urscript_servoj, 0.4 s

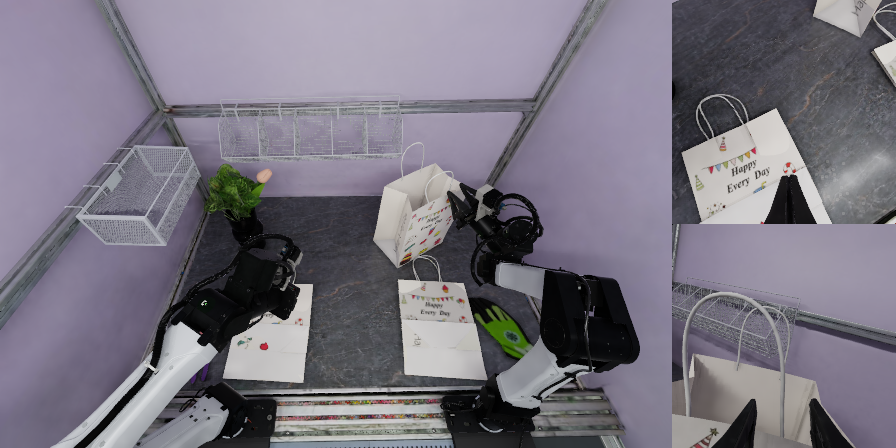R joints -8 100 48 74 -38 -2, 468 -273 299, 82 49 29, 42 -87 26, 37. L joints -30 57 54 -47 0 -1, 240 163 202, 55 -32 -77, -50 -87 0, 0. Camera -50 57 793, 64 -1 -77, -2 -100 0
servoj([-0.1456, 1.7520, 0.8438, 1.2880, -0.6666, -0.0324]) # right
rq_move(152) # right
servoj([-0.5152, 0.9909, 0.9420, -0.8273, -0.0051, -0.0147]) # left
rq_move(255) # left

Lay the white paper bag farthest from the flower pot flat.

servoj([-0.1115, 1.7892, 0.9056, 1.2386, -0.6262, -0.0463]) # right
rq_move(148) # right
